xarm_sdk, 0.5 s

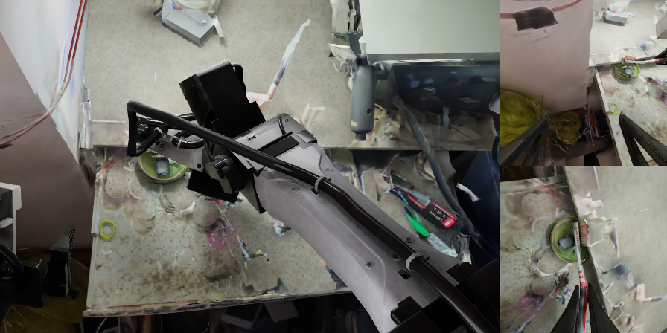R 398 -5 59, 34 22 -92, 92 -29 27, 10. L 296 211 93, 80 -15 -58, -18 -98 0, 91. Camera 147 3 718, 34 -10 -93, -3 -100 9
right.set_servo_cartesian([398.5, -4.6, 59.2, 163.8, -17.6, 77.4])
right.set_gripper_position(95)
left.set_servo_cartesian([295.9, 211.4, 93.0, 179.7, -54.3, -10.4])
left.set_gripper_position(840)

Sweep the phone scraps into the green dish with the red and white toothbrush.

right.set_servo_cartesian([378.2, -4.6, 65.6, 162.8, -17.4, 76.4])
right.set_gripper_position(0)
left.set_servo_cartesian([296.1, 211.3, 93.3, 179.7, -54.3, -10.4])
left.set_gripper_position(848)
